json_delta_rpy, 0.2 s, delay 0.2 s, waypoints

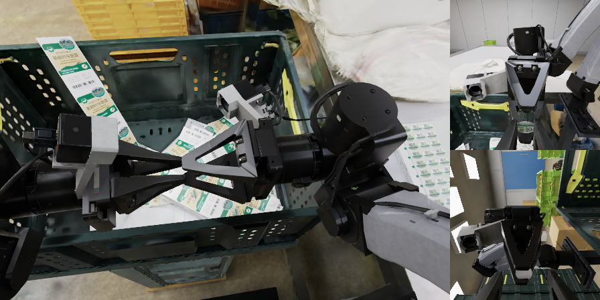R 211 -18 243, 1 100 0, -1 0 -100, 50. L 210 5 248, 1 -100 -1, -100 -1 2, 19. Camera 73 -9 588, 41 -13 -90, -15 -99 7

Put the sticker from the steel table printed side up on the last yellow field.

{"right": {"position": {"x": 5.0, "y": -19.6, "z": 0.0}, "rotation": {"roll": 0.0, "pitch": 0.3, "yaw": -3.7}, "grip": 0.55}, "left": {"position": {"x": 30.9, "y": 14.4, "z": -16.9}, "rotation": {"roll": 4.7, "pitch": 0.9, "yaw": 6.0}, "grip": 0.00}}
